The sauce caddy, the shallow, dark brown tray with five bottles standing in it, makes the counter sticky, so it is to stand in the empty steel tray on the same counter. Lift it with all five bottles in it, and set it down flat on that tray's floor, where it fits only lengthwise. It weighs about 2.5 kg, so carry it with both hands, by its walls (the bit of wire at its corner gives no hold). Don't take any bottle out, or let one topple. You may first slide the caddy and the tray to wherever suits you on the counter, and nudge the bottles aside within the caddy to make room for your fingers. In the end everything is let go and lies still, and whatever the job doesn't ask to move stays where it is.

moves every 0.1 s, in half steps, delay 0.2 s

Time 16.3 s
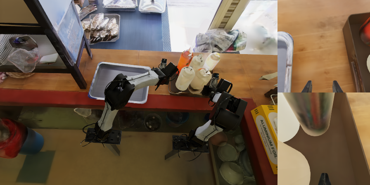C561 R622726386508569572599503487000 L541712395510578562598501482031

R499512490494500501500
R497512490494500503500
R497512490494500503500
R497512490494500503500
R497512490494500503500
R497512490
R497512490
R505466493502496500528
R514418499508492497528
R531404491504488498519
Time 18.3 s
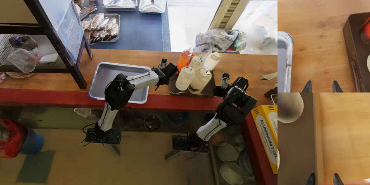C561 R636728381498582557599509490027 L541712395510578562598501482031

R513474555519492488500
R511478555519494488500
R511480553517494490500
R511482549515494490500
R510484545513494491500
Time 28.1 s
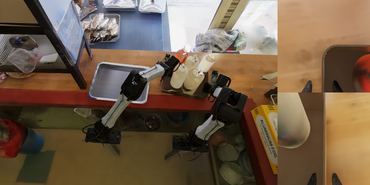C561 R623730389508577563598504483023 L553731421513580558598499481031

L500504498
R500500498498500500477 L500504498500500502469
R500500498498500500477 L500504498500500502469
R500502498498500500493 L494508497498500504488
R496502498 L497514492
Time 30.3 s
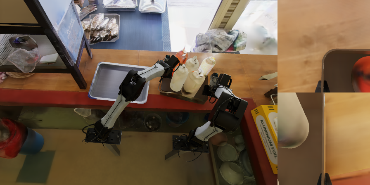C561 R620727379507586551598504478002 L551728414512585551597500478003

R512434559533494493498 L505432532521494492498
R513452549527496493498 L508456525515496492498
R514470537521498492498 L512478519509500493498
R513480529518500494498 L513492513505500493498
R510484523514500495498 L511496509
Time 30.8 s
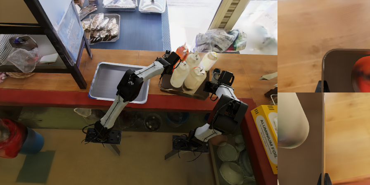C561 R620719383507581559598505482002 L549718417511580559598501480003

R508486521512500495498 L511498505
R508490517510500497498 L508502503
R505492514508500497498 L508504501
R505494512508500497498 L508506499
R505494512508500497498 L508506499
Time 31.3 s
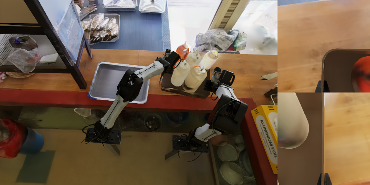C561 R621717385508578562598504482002 L550716418512578562598500481003

R505494512508500497498 L508506499
R505496510506500497498 L506508499
R505496510506500497498 L506508499
R505496510506500497498 L506508497
R505496510506500497498 L506508497
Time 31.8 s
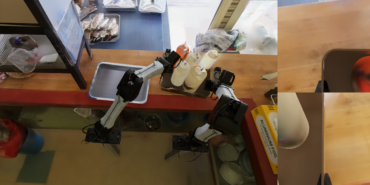C561 R621717386508578562598504482002 L550715419512578562598500481003

R495482509502498496498 L492494499
R487468507499496494498 L474478499500500496498
R466450505499496494498 L455464496
R446436505 L437448494
R428430503 L419438494
R422430506504498496498 L413434496506500495498
R422444504505500493498 L411448495506500495498
R426460501503500492498 L417464494506502495498
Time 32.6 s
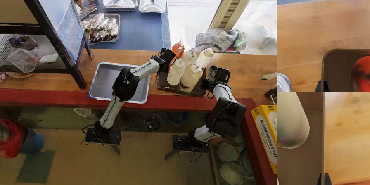C561 R614714386507579560598504483002 L543714418512580559598499482003

R430472499501502492498 L421478494506502495498
R433480494501504490498 L425484491505504493498
R433482492501506490498 L427484493505504493498
R433482492503508490498 L427480495508506495498
R435482492505508489498 L429478497510506495498
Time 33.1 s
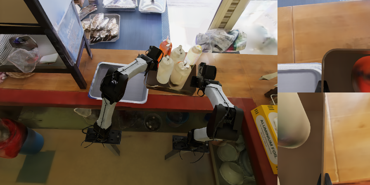C561 R594709387503579561599506488003 L522709417510580559599499485003

R437482494507508489498 L431476497509506493498
R439480494507508487498 L433476496511506493498
R441480496507508487498 L436476498511506493498
R441478498507508485498 L436476500511506491498
R442476502508508483498 L436476504513506491498
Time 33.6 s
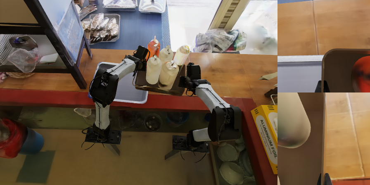C561 R576709385501580560599507489003 L504709415508581558599500486003

R442474508510508481498 L434476506513506489498
R441472516510506481498 L431474509515504488498
R438472520512506481498 L429474513515502488498
R438472522512506479498 L429474513517502488499
R440472520512506479498 L431474515517502488499
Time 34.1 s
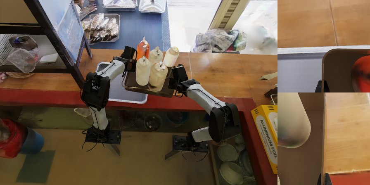C561 R560710382500581559599509488003 L488709412509582556599500485003

R442470520514506479498 L431474513517502488499
R441470518514508479498 L435470514519504488499
R441470518516508476498 L435470514519504486499
R441470518516508476498 L435470516519504486499
R443472518516508476498 L437470516519504486499
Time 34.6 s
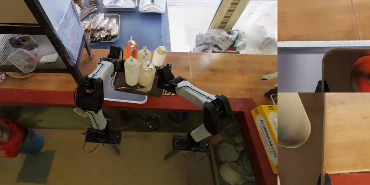C561 R543710382498581559599509490003 L471709411507583556599500486002

R445472513516510476498 L439472516519506486499
R449472511516510476498 L443472514519506486499
R473472511516510476498 L467472513519506486499
R481472512518510476498 L475470514521506486499
R489470511518512474498 L483470516521506484499
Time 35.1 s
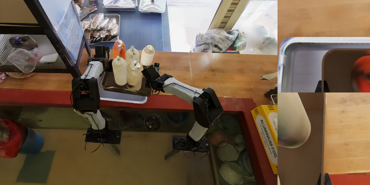C561 R526709383497581558599509492003 L453709411506583556599501488002

R485468513520512474498 L482468518521506484499
R489470515520510474498 L486468517521506484499
R497472514520512474498 L494468519521506486499
R507470513520512474498 L504468522523508484499
R510470515522512474498 L508466523523508484499
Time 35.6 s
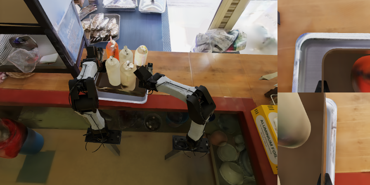C561 R518710382496582558599510493003 L444709409506583555599501489002

R512470515522512474498 L510466525523508484499
R510470517522512474498 L508466525523508484499
R510470517522512474498 L509466527523508484499
R514470517522514474498 L513466529523508484499
R520472516522514474498 L521466530523510484499
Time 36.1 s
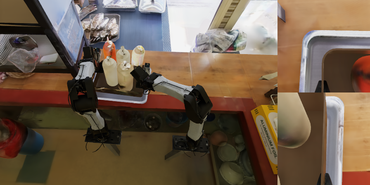C561 R514709382496582557599509494003 L440709408505583555600500490003

R528470517522514474498 L527464532523510484499
R530470519522514474498 L527464532523510484499
R532470519522514474498 L529464531523510484499
R532470519522514474498 L529464531523510484499
R530472519522514476498 L527464532523510484499
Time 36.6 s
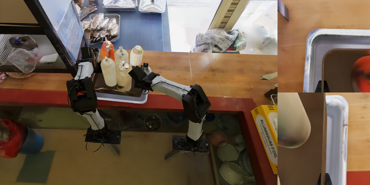C561 R512709382496582557599509494003 L438709408505583555600501491003

R530478519522512478498 L527466532523508486499
R530484519520512480498 L525468530521508488499
R530488519518510480498 L525470526519508488499
R528488519518510482498 L522472524517506488499
R528490517516510482498 L522474522517506488499
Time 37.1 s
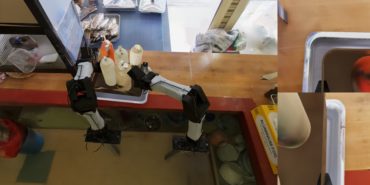C561 R512707382499581559600507493003 L439708409507582557599499489003

R528490517516510482498 L522474522515506490499
R528492517515508485498 L520478518513504491499
R526496516513508485498 L517480514511504491499
R525498514509506487498 L515484511509504493499
R523500510507506487498 L513486509508502495499
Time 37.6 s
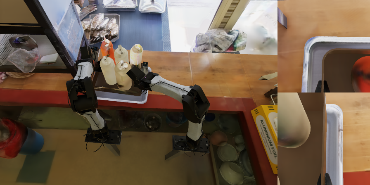C561 R513706383501579562599505491003 L440707411509579560599497488003

R521502508505504489498 L511490505506502495499
R519504506503504490498 L508492503
R515506505501502492498 L504494500
R512508503501502494498 L502496500
R512508501499502494498
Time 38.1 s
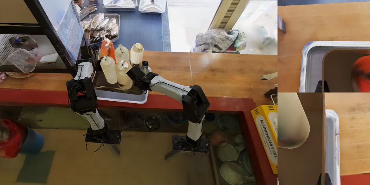C561 R514705384505576564599503490002 L441705412511577563599496487003

R510510499
R510510499
R510510497
R510508497
R510508497
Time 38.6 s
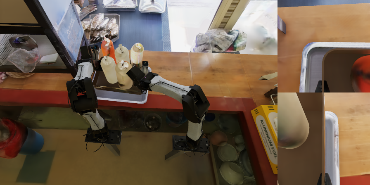C561 R514705385506576565599502489002 L441705413512577563599496487003

R508524499496496500498 L498518496498498502499
R506540499496492504499 L493536495496496504499
R502562500494490505499 L489558493494494505499
R498570498490490505498 L487570491490494505499
R496572498488492505498 L485578495490494503498
R494576501488492505498 L486584501492496505498
R496586500490494503498 L488594503492498503498
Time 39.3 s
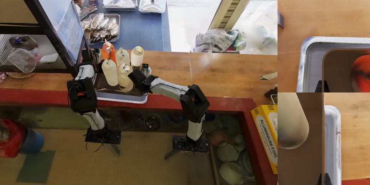C561 R514711385503576565600503492002 L441711411510577563599496489003

R498594496490496503498 L490600501492498503498
R497588494490496503498 L492594503492500503498
R497578494490496505498 L492584503494500503498
R505564489490498501499 L491570495490500505498
R511552485488498499498 L491562487486500505498
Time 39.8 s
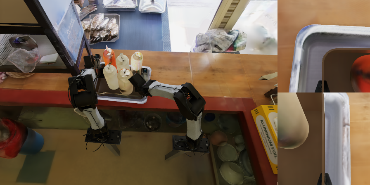C561 R514724386502577564600503493002 L440723410509578562599496491003

R514546483486498497499 L490556481484500506498
R517540484486498497498 L492552481484500506498
R518542482485498495498 L492556477482500506498
R522546480483500494498 L491560473480500506498
R524546480483500492498 L491564471478500506498
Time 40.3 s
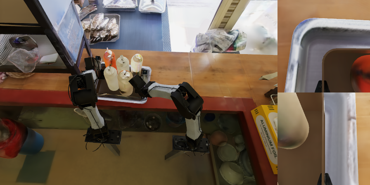C561 R514727386501577564600504494002 L440726410508579561600497491003

R526548477483500492499 L491566469478500506498
R530550477483500490498 L491566467476500506498
R530548477483500490499 L493566467476500506498
R530548477483500490499 L493564467476500506498
R530548477483500490498 L491564467476500506498
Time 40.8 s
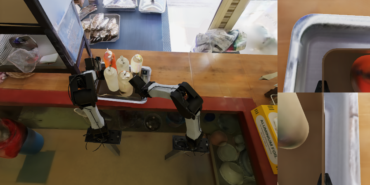C561 R514728385501578563600504494002 L439728409508579560600497492003

R530548477483500490499 L491564467476500506498
R530548477483500490498 L491564467476500506498
R530548477483500490499 L491564467476500506498
R528546475483500490498 L493560467478502506498
R524544474483502492499 L491552469480502506498
R524544474483502492498 L493550471480502506498
R524544474483500492498 L493550471482502506498
R524542474483500492498 L493548471482502506498
R515514472489500495519 L482540458479496508519
R507484469494498497519 L471534445475492510519
R505476469494498497514 L468534439473490513514
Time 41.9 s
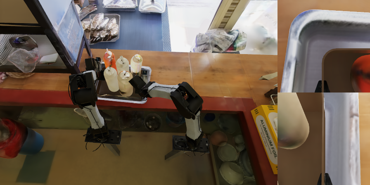C561 R514729385501578563600503495004 L439729409508580559600496492005

R521454448491500493500 L469514427471490511500
R527430431493502495500 L466492417473492511500
R530414417496502496500 L465458405479492508500
R534410412496504496500 L470438398482496504500
R537438428495506494500 L478456402480496502500
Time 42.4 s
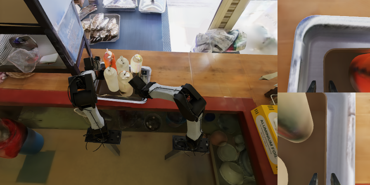C561 R513722380498577563600504497020 L438724408508578562600497491020

R541468444493508493500 L487488407474498501500
R540488456491508491500 L492518416470498499500
R537494462491506491500 L491530425468496499500
R529488467493506493500 L487528431470494501500
R525484469495504494500 L486522437474494503500
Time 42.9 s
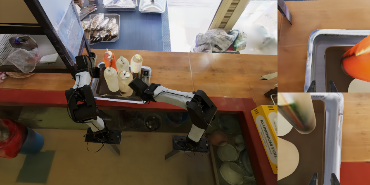C561 R514711372497576565600506498020 L437708403510573568599497489020

R525484469496504496500 L486520439476494504500
R525484471496504496500 L484518441476492504500
R525484471496504496500 L484520443476492504500
R524486474496504496500 L482524443474492505500
R522490476496504496500 L483530445472492505500
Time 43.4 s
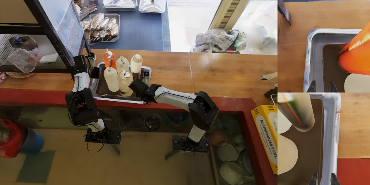C561 R515710370498576565600505498020 L437705400513572568599495487020

R522492478494504497500 L483534449472492505500
R522494480493506495500 L483536451472492505500
R522494480493506495500 L483538451475490506500
R520492480496504496500 L481538452475490506500
R517490484 L481538452475490506500
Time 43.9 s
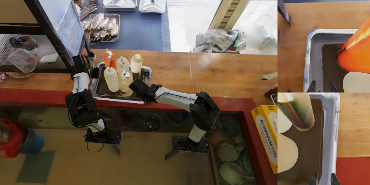C561 R516709369498577564600504497020 L437703399513572568599494486020

R513492489 L483538453475490506500
R511500493 L488536457476492504500
R508508495 L493534465478494502500
R504508498 L497528472484496500500
R502508498 L500520480488498499500
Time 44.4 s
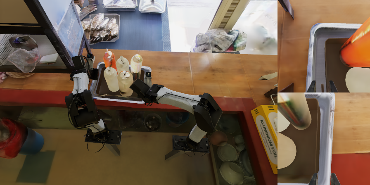C561 R518707367499577564600504496020 L435705396510576564599496489020

R500506500 L503512490494500499500
R498504500 L504508496
L502504500
hold
hold
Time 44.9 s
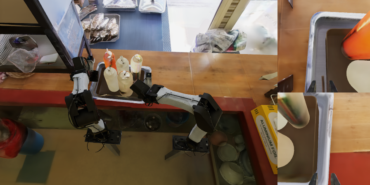C561 R518708367500578563600503496020 L435708393509580559600496491020

hold
hold
hold
hold
hold
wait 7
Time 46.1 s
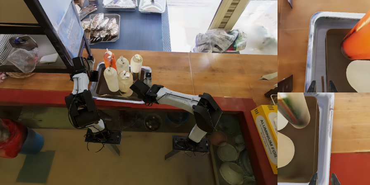C561 R518708367500578563600503496020 L435708393509580560599496491020

hold
hold
hold
hold
hold
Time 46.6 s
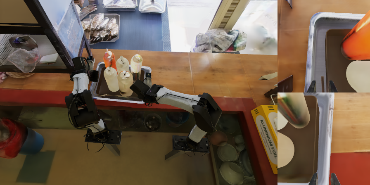C561 R518708367500578563600503496020 L435708393509580560599496491020

done
